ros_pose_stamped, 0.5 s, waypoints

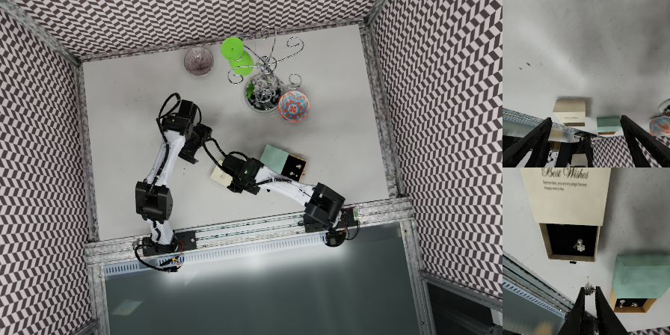R 180 -45 76, -5 -5 -100, 83 -56 -1, 14. L 325 128 87, -19 -25 -95, 81 -59 -1, 94. Camera 82 -18 1495, 10 -1 -99, -14 -99 0
right_pose: {position: {x: 0.1805, y: -0.0451, z: 0.0759}, orientation: {x: 0.882, y: 0.470, z: -0.035, w: 0.011}}
right_gripper: {position: 0.0143}
left_pose: {position: {x: 0.3248, y: 0.1280, z: 0.0870}, orientation: {x: 0.881, y: 0.447, z: -0.142, w: 0.069}}
left_gripper: {position: 0.0940}

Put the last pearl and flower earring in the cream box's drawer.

right_pose: {position: {x: 0.1800, y: 0.0054, z: 0.0781}, orientation: {x: 0.895, y: 0.445, z: -0.006, w: 0.001}}
right_gripper: {position: 0.0095}
left_pose: {position: {x: 0.3246, y: 0.1278, z: 0.0870}, orientation: {x: 0.881, y: 0.447, z: -0.142, w: 0.069}}
left_gripper: {position: 0.0945}
